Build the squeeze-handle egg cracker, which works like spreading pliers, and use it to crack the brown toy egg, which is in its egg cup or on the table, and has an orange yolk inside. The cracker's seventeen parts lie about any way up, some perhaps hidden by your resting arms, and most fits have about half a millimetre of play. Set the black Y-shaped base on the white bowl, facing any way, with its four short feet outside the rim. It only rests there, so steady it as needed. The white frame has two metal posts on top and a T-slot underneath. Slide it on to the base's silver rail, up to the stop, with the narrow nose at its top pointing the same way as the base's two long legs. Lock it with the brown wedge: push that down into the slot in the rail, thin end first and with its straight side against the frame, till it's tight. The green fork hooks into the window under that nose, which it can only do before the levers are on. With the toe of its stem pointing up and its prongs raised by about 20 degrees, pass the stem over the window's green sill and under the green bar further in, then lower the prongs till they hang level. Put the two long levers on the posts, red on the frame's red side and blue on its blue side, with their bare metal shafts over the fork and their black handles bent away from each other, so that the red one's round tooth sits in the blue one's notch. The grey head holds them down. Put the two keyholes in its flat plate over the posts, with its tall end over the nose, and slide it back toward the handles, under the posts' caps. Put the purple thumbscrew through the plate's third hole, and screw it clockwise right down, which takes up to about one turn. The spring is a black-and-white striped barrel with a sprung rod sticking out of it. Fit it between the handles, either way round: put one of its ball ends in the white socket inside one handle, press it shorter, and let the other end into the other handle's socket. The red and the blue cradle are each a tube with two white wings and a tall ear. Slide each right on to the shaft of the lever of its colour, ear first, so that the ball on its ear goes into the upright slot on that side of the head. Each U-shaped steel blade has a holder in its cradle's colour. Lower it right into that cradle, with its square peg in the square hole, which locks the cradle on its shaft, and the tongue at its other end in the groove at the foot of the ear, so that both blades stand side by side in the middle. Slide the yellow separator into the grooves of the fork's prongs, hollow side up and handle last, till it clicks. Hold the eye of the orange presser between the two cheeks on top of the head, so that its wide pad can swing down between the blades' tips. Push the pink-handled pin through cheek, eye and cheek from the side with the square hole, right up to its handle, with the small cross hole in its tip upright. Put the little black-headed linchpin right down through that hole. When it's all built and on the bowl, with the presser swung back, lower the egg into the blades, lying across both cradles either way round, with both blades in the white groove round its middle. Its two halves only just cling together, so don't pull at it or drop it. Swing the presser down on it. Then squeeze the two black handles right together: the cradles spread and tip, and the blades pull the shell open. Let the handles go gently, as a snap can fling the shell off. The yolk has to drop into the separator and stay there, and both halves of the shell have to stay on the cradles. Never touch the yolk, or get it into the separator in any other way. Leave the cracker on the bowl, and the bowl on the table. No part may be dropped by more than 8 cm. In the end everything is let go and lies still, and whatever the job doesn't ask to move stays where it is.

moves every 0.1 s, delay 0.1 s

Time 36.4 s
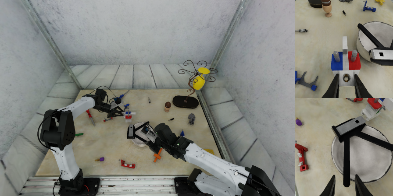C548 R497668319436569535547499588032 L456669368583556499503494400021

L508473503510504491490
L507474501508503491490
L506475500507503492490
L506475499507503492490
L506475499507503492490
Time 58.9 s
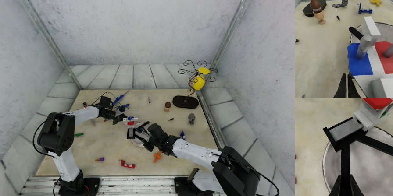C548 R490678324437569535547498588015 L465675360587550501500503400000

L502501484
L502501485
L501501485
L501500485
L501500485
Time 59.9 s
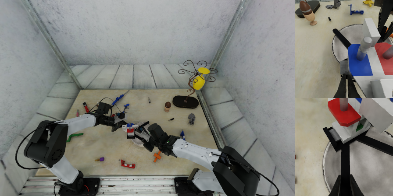C548 R490678324437569535547498588015 L465675348587549501500503400000

L501502492
L501501492
L501501495
L501501497
hold
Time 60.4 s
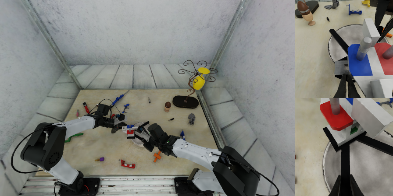C548 R490678324437569535547498588015 L465675346587549501500503400000

hold
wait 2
R500500500500500500514
R500500500500500500514
R500500500500500500512
hold
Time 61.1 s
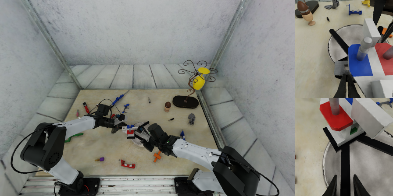C548 R490678324437569535547498588027 L466675346587549501500503400000

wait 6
R507491495 L493498507
R515482491 L486495515
R522473486 L478497523494493506540
R526470484 L473499528490486512540
R520484485497499498500 L471508531486475519531
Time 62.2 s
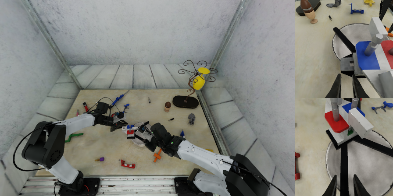C548 R493671323436567538548496588028 L463674349586552503502501400027

R511497488496499498500 L470517535482467525507
R504505491495498498500 L465521539482460526500
R502504493496498499500 L462519544484455526500
R501502495497498500500 L458519544487451524500
R500501496 L457518544489449523500
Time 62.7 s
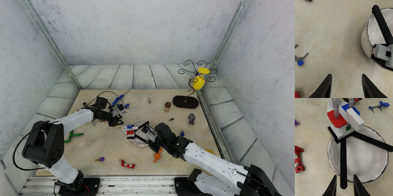C548 R497669321438569537548496588028 L452677360563574521542489410045

R499501496 L454515544493446520500
R499500496 L452510545498445519500
R499500496 L450506543503444516500
R499500496 L450501544508444515500
R499501496 L450497543513444513500
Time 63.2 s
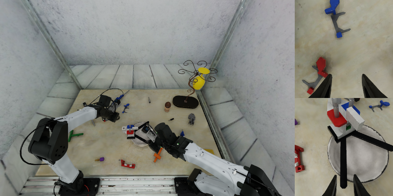C548 R497669321438569537548496588028 L438683369524589540588498452045

R499500496 L450493543517444512500
R499500497 L451489540522445510500
R499500497 L451487537525445509500
R499500498 L453484533530447508500
R500500498 L454482529533448508500
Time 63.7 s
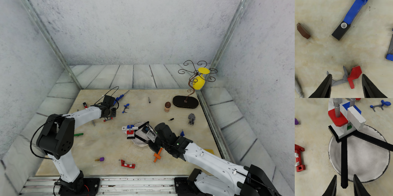C548 R497669320438569536548497588028 L425684377482582555598513512045

R499500498 L456481525536450508500
R499500498 L457482521539451507500
R500500498 L460488521532462506500
R500500498 L462493523525473505500
R499500498 L471492519517484504500
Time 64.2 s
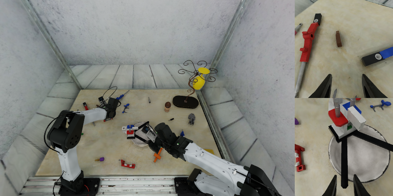C548 R497669320437569536547497588028 L415686382448561560579506561045

R499500498 L479489516512489504500
R499500498 L484487512509492504500
R500500498 L488489509507494504500
R500500498 L489491507505494504500
L489492506504495504500
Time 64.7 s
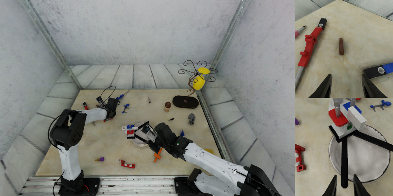C548 R497669320437569536547497588028 L413685385444555562574501567045

L489493506504495504500
L489493506504495504500
L489493506504495504500
L489493505503495504500
L489493505503495504500
